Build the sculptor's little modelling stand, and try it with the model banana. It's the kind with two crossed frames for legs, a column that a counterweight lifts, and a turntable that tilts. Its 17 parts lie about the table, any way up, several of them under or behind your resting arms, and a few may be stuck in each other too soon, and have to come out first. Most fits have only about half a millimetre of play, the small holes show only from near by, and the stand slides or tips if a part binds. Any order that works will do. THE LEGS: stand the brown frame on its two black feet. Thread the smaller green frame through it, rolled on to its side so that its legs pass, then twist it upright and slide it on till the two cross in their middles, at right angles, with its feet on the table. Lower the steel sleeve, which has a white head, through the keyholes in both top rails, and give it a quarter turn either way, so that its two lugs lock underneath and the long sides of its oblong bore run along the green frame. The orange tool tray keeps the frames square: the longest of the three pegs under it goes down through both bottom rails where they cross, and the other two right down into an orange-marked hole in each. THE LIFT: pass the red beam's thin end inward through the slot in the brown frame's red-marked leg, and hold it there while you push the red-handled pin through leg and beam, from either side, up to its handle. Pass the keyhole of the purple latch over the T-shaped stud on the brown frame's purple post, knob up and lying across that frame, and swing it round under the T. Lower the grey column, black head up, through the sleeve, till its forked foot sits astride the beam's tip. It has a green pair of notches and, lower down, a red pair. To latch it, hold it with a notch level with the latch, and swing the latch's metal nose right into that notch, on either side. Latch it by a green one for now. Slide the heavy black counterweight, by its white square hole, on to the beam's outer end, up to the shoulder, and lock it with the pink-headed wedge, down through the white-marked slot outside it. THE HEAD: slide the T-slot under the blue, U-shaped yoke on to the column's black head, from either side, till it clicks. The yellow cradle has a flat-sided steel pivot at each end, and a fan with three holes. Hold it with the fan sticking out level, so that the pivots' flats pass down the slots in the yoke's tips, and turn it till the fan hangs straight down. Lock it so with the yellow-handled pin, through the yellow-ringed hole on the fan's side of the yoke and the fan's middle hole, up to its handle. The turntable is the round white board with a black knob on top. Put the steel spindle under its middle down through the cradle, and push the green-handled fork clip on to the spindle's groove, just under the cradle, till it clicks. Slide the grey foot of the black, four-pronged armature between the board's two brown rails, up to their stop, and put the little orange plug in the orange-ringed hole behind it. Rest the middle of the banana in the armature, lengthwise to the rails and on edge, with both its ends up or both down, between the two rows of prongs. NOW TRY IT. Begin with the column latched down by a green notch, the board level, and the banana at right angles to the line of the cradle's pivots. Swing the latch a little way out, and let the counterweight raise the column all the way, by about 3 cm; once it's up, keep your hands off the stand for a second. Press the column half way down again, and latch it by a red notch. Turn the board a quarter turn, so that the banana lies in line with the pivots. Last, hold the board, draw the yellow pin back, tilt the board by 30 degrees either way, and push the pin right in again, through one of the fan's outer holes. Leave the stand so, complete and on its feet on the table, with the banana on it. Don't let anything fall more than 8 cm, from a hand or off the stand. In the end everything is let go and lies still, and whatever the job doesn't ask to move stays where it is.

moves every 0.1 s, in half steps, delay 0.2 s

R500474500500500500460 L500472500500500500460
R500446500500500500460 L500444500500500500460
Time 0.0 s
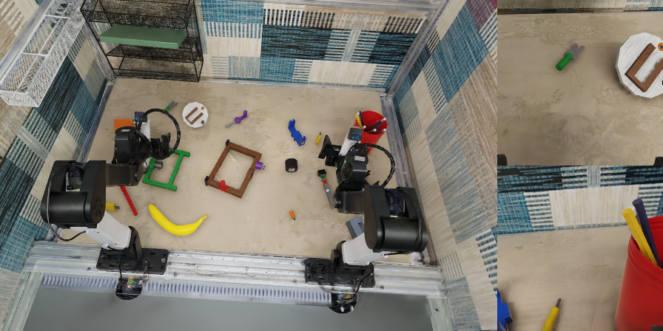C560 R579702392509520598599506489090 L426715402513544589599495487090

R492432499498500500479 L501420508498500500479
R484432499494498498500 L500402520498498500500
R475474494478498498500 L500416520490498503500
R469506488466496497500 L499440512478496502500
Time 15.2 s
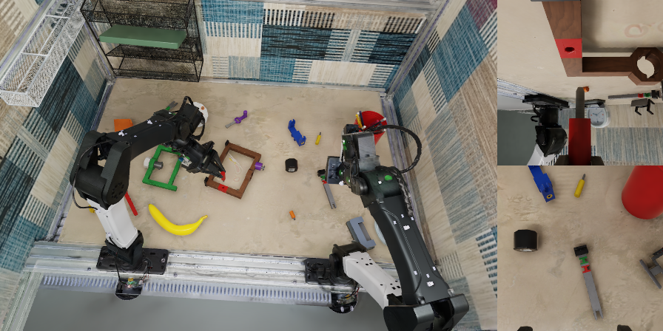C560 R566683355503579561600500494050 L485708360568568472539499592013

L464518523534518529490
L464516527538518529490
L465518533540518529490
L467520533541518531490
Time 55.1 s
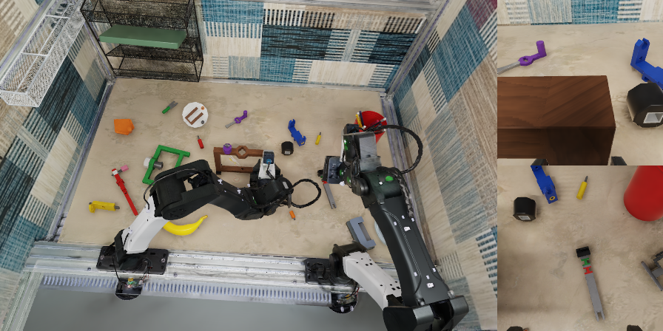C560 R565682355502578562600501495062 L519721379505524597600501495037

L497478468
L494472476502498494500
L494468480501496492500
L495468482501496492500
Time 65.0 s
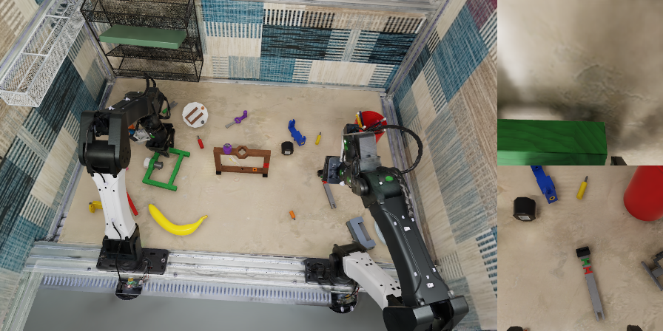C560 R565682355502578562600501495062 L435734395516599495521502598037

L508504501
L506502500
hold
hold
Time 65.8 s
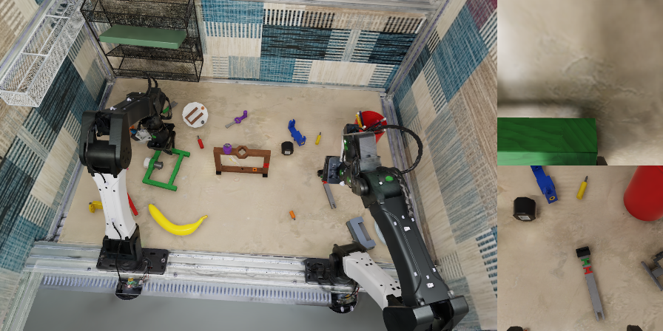C560 R565682355502578562600501495062 L437735396516599496522500598015

L500500498498500500487
L500500498498500500487
hold
hold
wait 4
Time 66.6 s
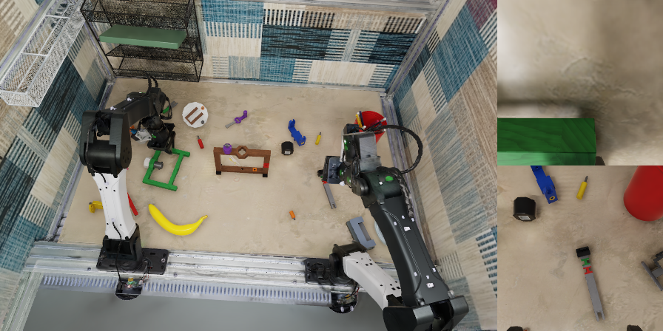C560 R565682355502578562600501495062 L437735396516599496522501598014

L500474500
L500448500502500500490
L511428489506512500490
L523414482512526501490
L534406473516540501490
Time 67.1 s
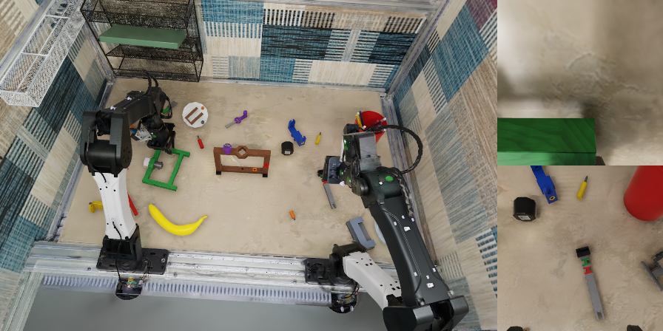C560 R565682355502578562600501495062 L437734395516598494522503598014

L538400469522548500490
R476504500504486506500 L535408465522552500490
R452508500511472511500 L531420459522554500490
R432508499517460515500 L527432456520554502490
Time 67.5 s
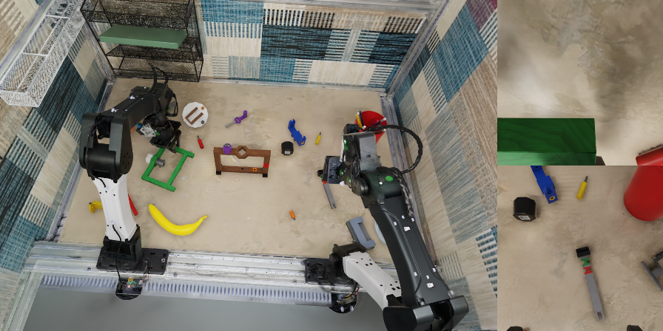C560 R565682355502578562600501495062 L443725391516599494539499592014

R418502503522452518500 L525438456520556502490
R412496507526448520500 L523438460522556504490
R410494509526446522500 L523440464524556504490
R408494507528444524500 L519442464526556504490
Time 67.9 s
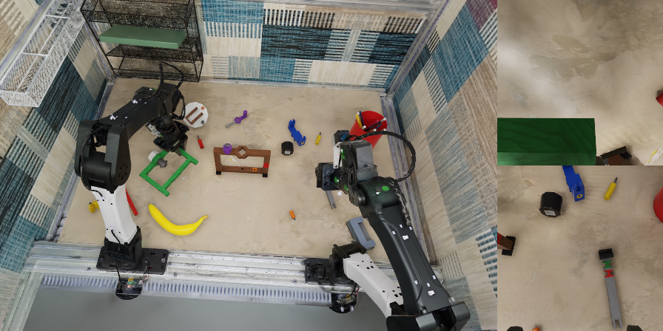C560 R558686353488575565599507511062 L450719384516599495562494579014

R406488506530444524500 L519446464526556504490
R404486504530444524489 L515448465526556504490
R404482504530444524489 L515450467528556504490
R406482504530444524494 L513454467528556502490
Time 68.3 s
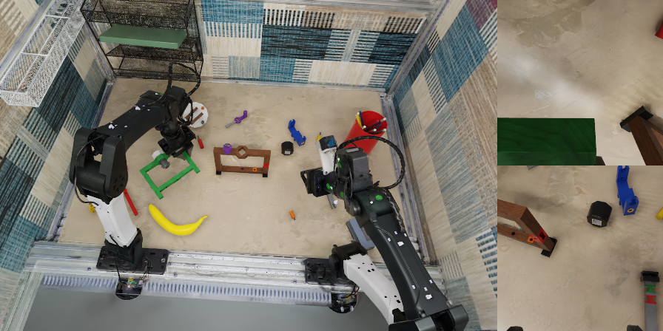C560 R547689353466567566593514534059 L455714377515599497580489559014

R406482502532442526500 L514456469528554502490
R406482500532442526500 L514458471528554502490
R404480498532442526500 L514458473530556502490
R403480496532442526500 L512460473530556502490
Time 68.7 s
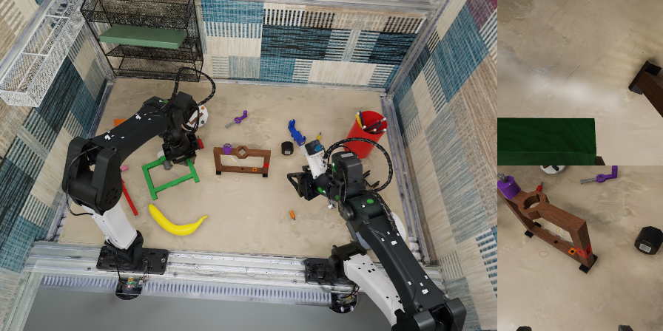C560 R536691353444556562581518556051 L459711369515599498593486534014

R405476496534442525500 L510462473532556501490
R409474493536442527500 L510464475532556499490
R411472491536442527500 L510466477532556499490
R411470489536442529500 L511466481532556499490
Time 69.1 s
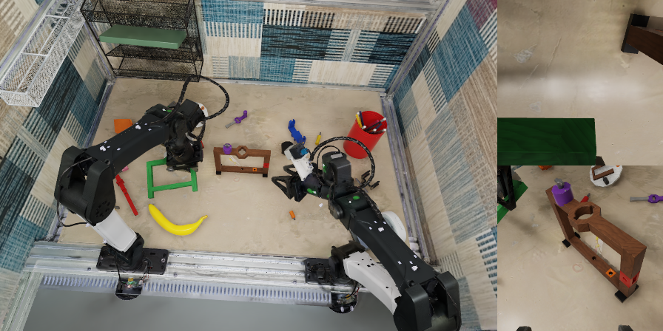C560 R524694353426545550563520575051 L463709361515599500599485507014

R411468487538442529500 L511468481532556497490
R413470485538442529500 L511468481534556497490
R416470483538442529500 L511470481534556497490
R420470480538444529500 L511470483536556495490
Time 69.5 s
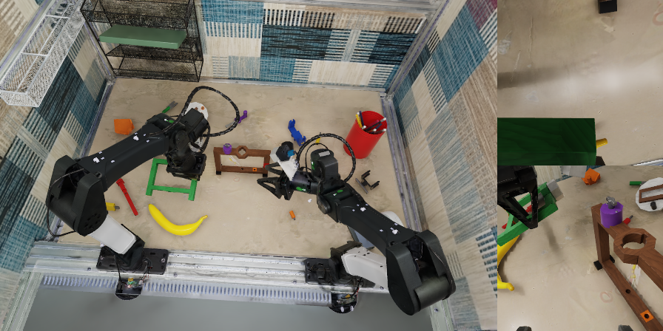C560 R513696354412533533540518590051 L464708354515599500597486480014

R420466480538444529500 L511472487536556495490
R424458484538448529500 L511474489536554493490
R431456487538450529500 L513476491536554493490
R439460485534456527500 L515476493535554491490
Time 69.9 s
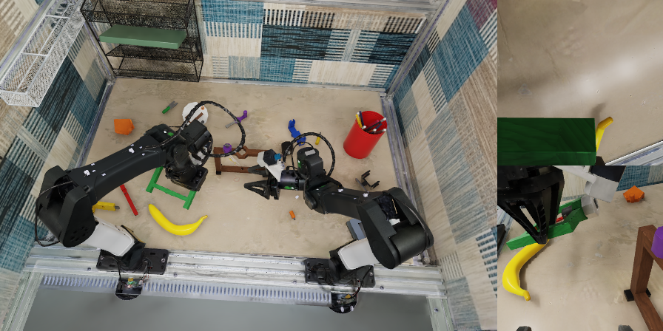C560 R502699352403522514516512598051 L465707346515599502588488453014

R444470482530458524500 L515476493537556489490
R448474480528460522500 L518478495537556489490
R450478482526460520500 L518478495537556489490
R465482485519470515500 L520480494537556487490
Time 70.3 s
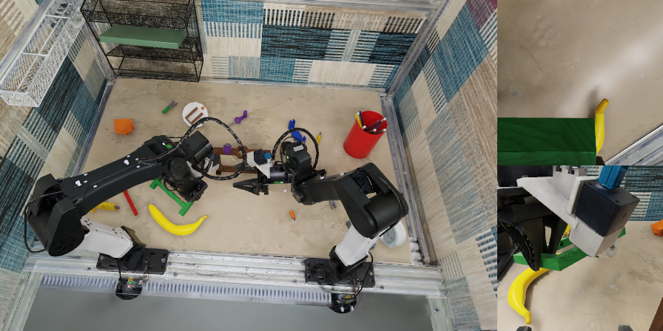C560 R493697352401511497497501600051 L466708340515599503572491431014

R479484484515478511500 L520480496537556487490
R491486485511486507500 L518480499537552485490
R493490487506488506500 L520480504535546485490
R491494489504490504500 L521480510533540483490
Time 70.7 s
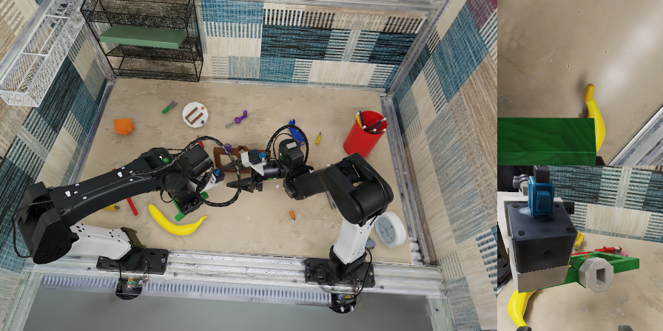C560 R489696352401505487486494599051 L466709333516599505550496414014

R491496491502492502500 L522478520529526484490
R493498493502494502500 L524478520529524482490
R496498494 L524478520529524482490
L523478514529526482490
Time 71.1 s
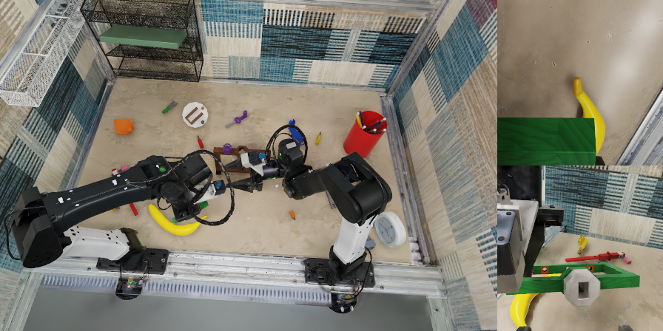C560 R488695350401504484483491598051 L465710330517598506534499406014

L523478514529526482490
L526478518526522480490
L526476524524516480490
L528474528522510480490
